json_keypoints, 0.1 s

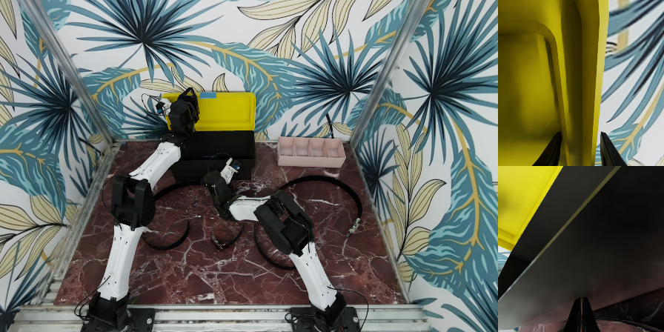R 491 57 94, 91 24 -33, -8 -69 -72, 0. L 703 141 303, 100 1 9, -9 -2 100, 37. Camera -106 -59 894, 62 -2 -79, -1 -100 2
{"right": {"points": [381.8, 29.0, 134.1, 492.2, 64.3, 101.5, 490.5, 50.6, 87.1]}, "left": {"points": [583.3, 140.6, 292.2, 700.4, 140.9, 330.8, 705.3, 141.8, 274.3]}}

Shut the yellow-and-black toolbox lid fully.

{"right": {"points": [381.1, 29.4, 132.6, 491.2, 65.5, 99.6, 489.5, 51.4, 85.0]}, "left": {"points": [586.3, 145.7, 288.9, 704.1, 146.3, 319.9, 707.6, 146.7, 278.1]}}
